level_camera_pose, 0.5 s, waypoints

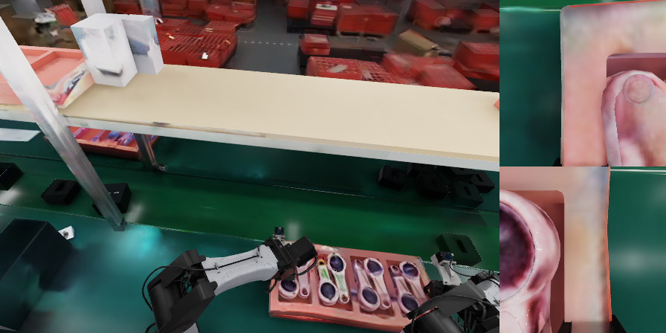R 595 788 248, 4 91 42, 99 0 -10, 23. L 112 787 314, 6 93 36, 99 -2 -11, 23. Camera 871, 2 71 70, 100 -3 0
R649697312504591542599500490023 L528697328506593536599498489023

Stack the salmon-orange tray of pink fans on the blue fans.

R648698312502591542599502489039 L527698329504593536599501489039
